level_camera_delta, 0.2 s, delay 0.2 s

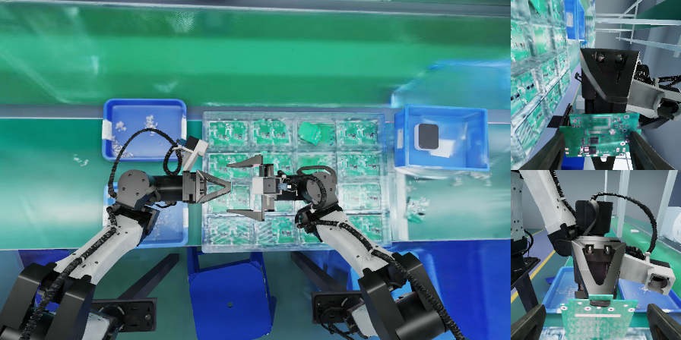R -8 634 23, -100 0 -1, -1 -1 100, 93. L -20 644 25, 100 2 2, 2 -100 3, 59. Camera 816, 7 99 10, 100 -7 0

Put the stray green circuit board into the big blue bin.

R500510501496500498501 L500500500500500500460
